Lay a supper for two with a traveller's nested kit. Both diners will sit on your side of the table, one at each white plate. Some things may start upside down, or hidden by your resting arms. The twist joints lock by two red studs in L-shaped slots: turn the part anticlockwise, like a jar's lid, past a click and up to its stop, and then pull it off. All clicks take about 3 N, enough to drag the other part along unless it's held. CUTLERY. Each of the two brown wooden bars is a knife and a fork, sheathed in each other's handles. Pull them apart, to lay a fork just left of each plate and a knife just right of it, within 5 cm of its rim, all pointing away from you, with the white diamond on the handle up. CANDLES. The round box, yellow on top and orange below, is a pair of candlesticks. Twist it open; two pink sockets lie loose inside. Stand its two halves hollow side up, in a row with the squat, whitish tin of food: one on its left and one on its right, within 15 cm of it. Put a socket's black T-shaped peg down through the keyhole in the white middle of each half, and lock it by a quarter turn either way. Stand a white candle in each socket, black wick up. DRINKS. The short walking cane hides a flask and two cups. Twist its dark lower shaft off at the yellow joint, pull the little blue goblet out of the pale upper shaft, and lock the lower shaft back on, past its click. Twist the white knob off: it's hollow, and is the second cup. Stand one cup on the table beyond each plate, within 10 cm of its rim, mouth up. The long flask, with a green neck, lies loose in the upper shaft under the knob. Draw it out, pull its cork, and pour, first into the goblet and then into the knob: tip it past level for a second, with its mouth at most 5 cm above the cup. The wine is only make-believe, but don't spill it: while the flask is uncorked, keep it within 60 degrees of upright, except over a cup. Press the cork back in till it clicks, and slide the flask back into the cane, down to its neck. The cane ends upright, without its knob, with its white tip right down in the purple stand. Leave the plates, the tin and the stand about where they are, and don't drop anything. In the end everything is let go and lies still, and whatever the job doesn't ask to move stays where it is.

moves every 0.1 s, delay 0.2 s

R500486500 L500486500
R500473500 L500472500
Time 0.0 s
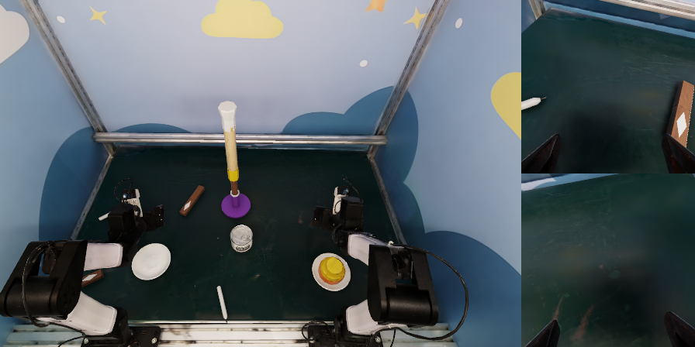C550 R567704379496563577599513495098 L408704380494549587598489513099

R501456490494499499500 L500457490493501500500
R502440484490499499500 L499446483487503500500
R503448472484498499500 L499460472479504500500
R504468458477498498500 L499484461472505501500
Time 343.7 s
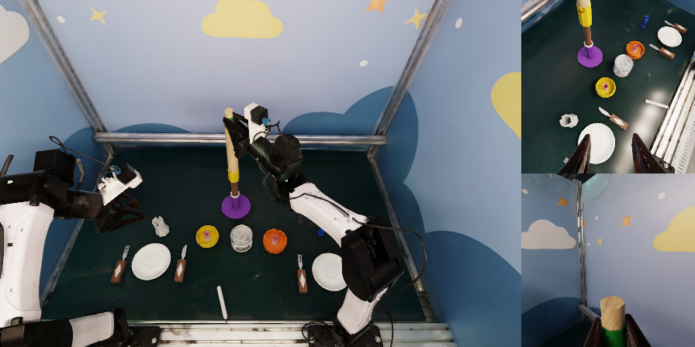C550 R483611393430468564567498574022 L431646342562570534554493416041

R499504502499500500520
R498505503
R498506503
R499505502
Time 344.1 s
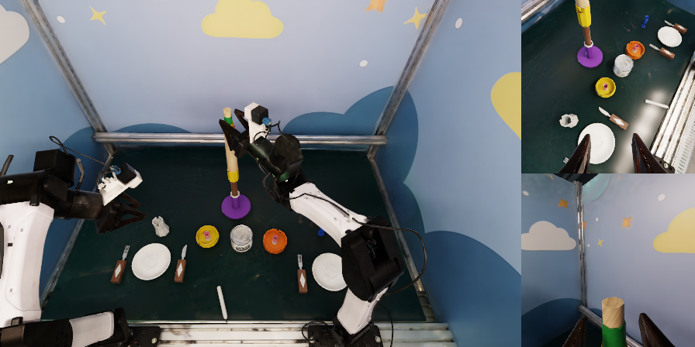C550 R483611393430468563567499574049 L431646342562570534554493416041

R501503499 L494508507498500503500
R503502497 L487516513497500506500
R505501495 L479524520495499510500
R507497493 L473529523495500514500
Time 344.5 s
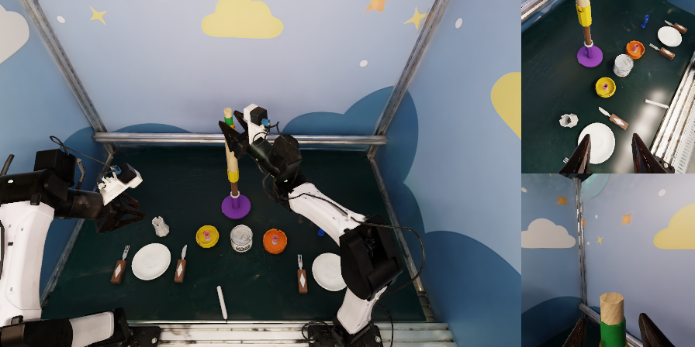C550 R483614394429470564567499574049 L430647343561572533555491417041

R509492491 L471529523496500516500
R511488487504500502500 L469529523496501517500
R512484483505499502500 L468528523496501518500
R514480480506499503500 L467528523496501518500
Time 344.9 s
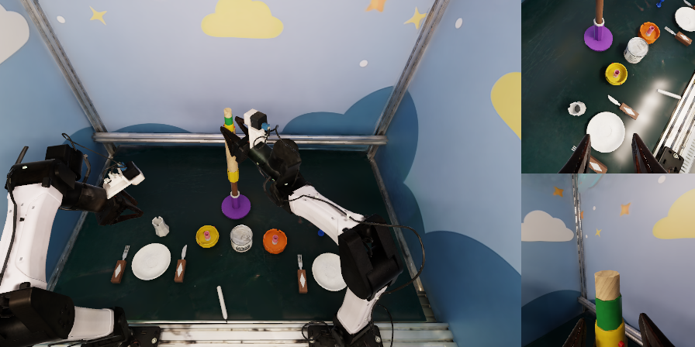C550 R484619395429473565568501573049 L423657350552581528557491418041

R515476478507499503500 L467529523496501519500
R516476478507499503500 L466529523495501519500
R516479478506499503500 L466528523495501519500
R515482480505499503500 L466528523494501518500
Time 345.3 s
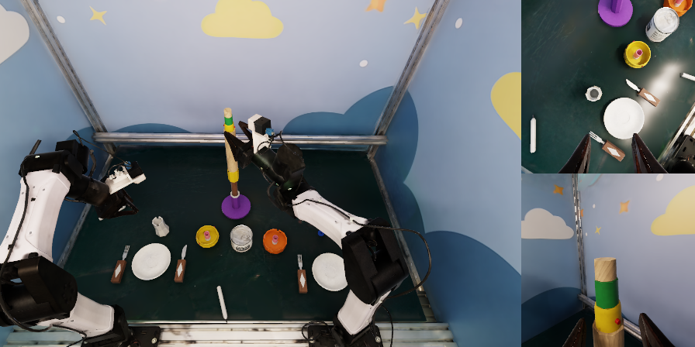C550 R487620392429473565568500574049 L414666357539589522558494419041

R514484481504499503500 L466529522493501518500
R513485482504499502500 L466530522493501517500
R510483485504499502500 L474521514495501514500
R508482487505500502500 L475521514494501513500
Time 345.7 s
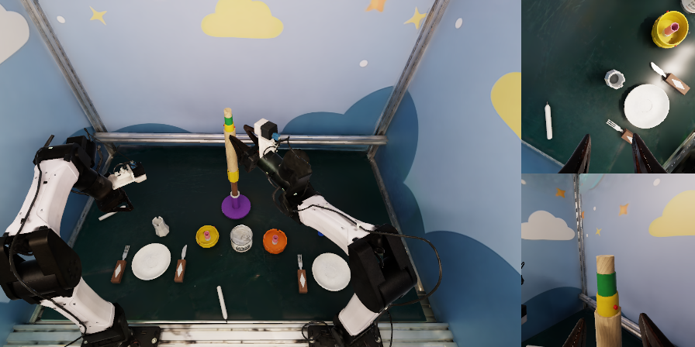C550 R490621389429472565568500574049 L406674364527595516559497419041

R507482488504500502500 L474521516493501514500
R507484488504500502500 L471526520492501514500
R507483489504500502500 L471532519490501515500
R506482490504500502500 L471533518490501515500
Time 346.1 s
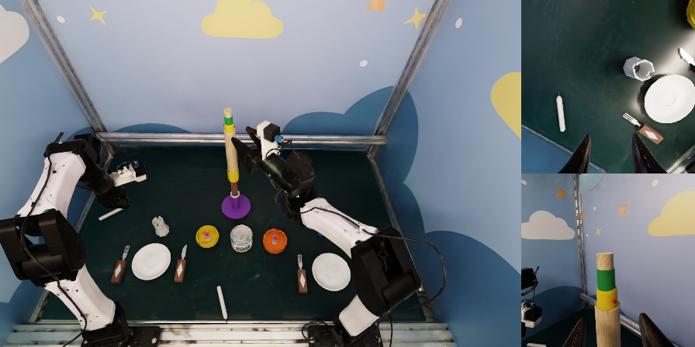C550 R491621388429472565568500574049 L398682372515598510560499420041

R505482490504500502500 L471529519490502515500
R505482490504500502500 L472528520491501514500
R505482490504500502500 L474528520491501514500
R505484492504500502500 L476527516490501513500
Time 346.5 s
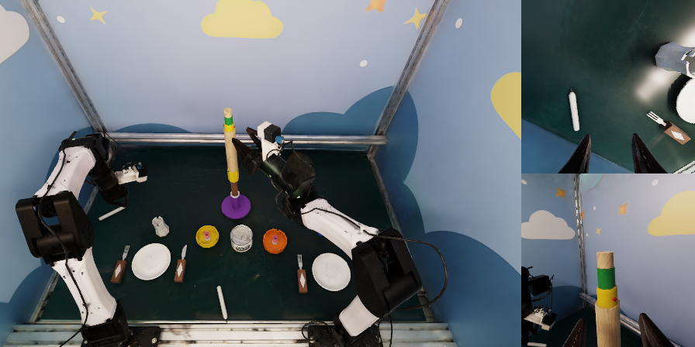C550 R491621387429472565568500574049 L391692379504600503560500420041

R503490495 L481521510491501510500
R500498499 L484517505492501509500
R499503501 L488513500492501508500
R499503501 L489511500492501507500
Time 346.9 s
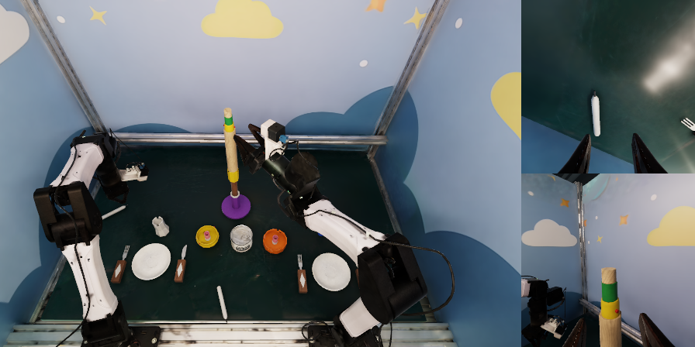C550 R493616385430468564568499574049 L383701388493600498560502420041

R499503501 L490511500492500506500
R499503501 L492511498492500505500
R499503501 L495510495492500505500
R499503501 L495509494493500505500
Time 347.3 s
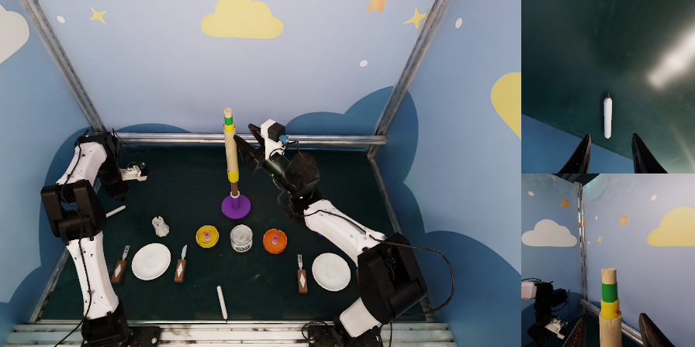C550 R493616385430468564568499574049 L380704391489599496560503420041

R499503501 L495508494493500504500
R499502501 L495508495493500504500
R499502501 L496507495493500504500
R499502501 L498506493493500503500
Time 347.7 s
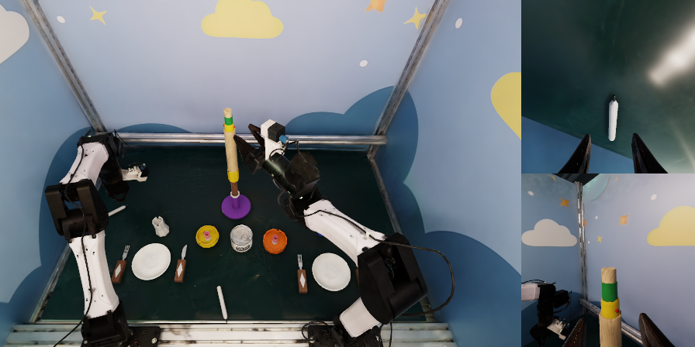C550 R493616385430468564568499574049 L379706392487599494560504420041

R499502501 L499504490494500502500
R499502501 L500502490494500502500
R499502501 L500502490494500502500
R499502501 L501502490494501502500
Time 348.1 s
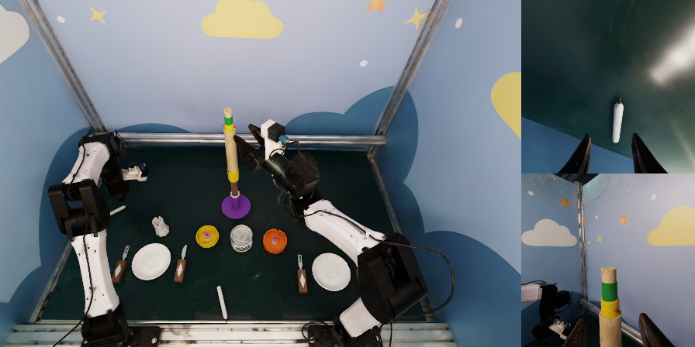C550 R493616385430468564568499574049 L378707393486599494560504420041

R499502501 L500503492495500502500
R499502501 L501503495497500501500
L502502497
L502501499
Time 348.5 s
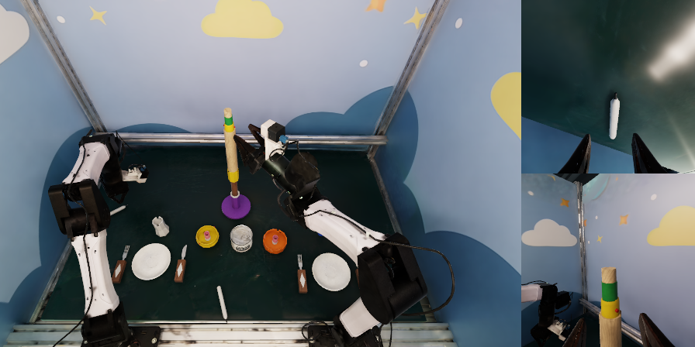C550 R493616385430468564568499574049 L377707391484598489560501420041

L501501499
hold
hold
hold
